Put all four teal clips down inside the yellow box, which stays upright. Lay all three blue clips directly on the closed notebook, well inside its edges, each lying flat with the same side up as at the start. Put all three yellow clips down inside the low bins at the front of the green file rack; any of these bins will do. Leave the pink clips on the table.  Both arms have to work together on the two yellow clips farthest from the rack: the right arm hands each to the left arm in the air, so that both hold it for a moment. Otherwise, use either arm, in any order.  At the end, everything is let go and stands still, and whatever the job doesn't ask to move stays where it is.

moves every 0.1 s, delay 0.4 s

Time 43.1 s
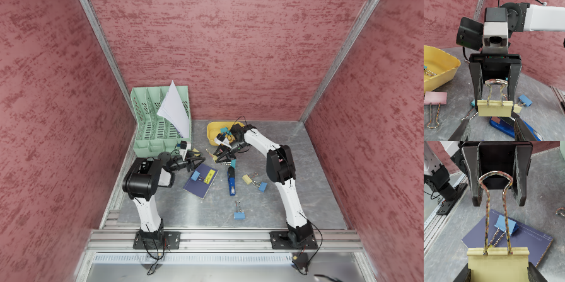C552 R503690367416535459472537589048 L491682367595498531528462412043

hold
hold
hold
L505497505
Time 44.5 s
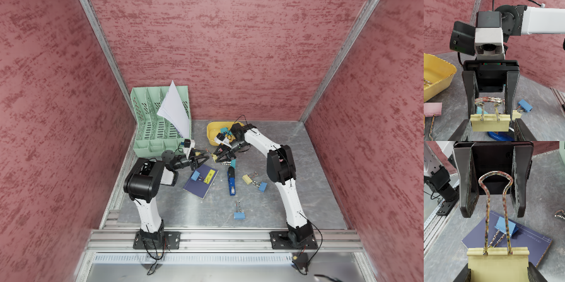C552 R503689367415535459472536589048 L496679368595496530527465410043

R501502500 L506507509497499500500
R501502500 L504508508496499500500
R501502500 L503508508496500501500
R501502500 L501509508496500501500
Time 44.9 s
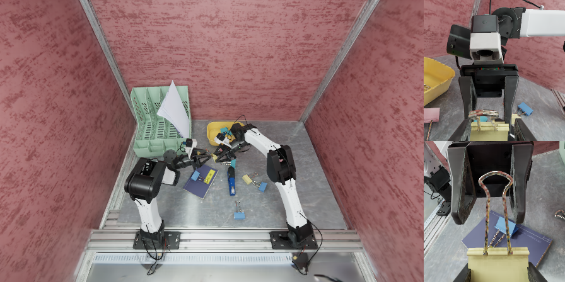C552 R503689367416535459472536589048 L498677368595495530527466410043

L501509507496500501500
L501509506497500500500
L501508506
L501508505
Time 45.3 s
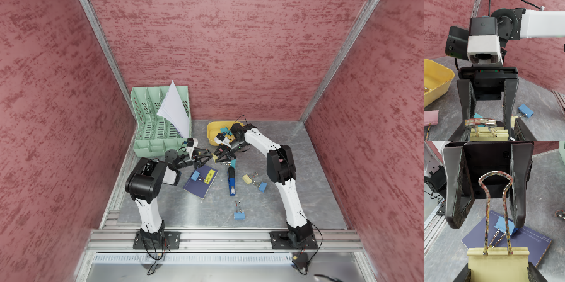C552 R503689367416535459472536589048 L500677368595495531527466410043

L500504503
L500501502499500500460
L500500501499500500460
L500501501499500500480
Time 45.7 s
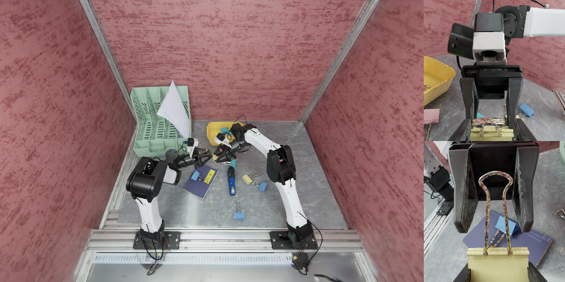C552 R503689367416535459472536589048 L500679369595496531527464411043

L499501501499499500486
L499501501499499500486
L499501501499499500486
hold
